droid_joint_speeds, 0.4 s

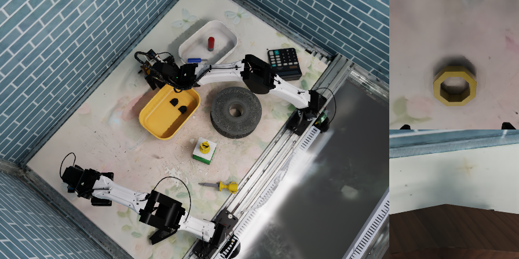R joints 30 144 118 -20 28 26, 588 -56 57, 76 -9 -65, -12 -99 0, 93. L joints 17 125 108 -72 0 -21, 409 427 81, 2 0 -100, 62 -79 1, 70. Camera 72 344 1417, 17 -21 -96, -79 -62 0

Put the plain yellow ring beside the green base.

[0.00, 0.00, 0.00, 0.00, 0.00, 0.00, 0.00, 0.00, 0.01, -0.22, 0.22, 0.00, 0.01, 0.26]
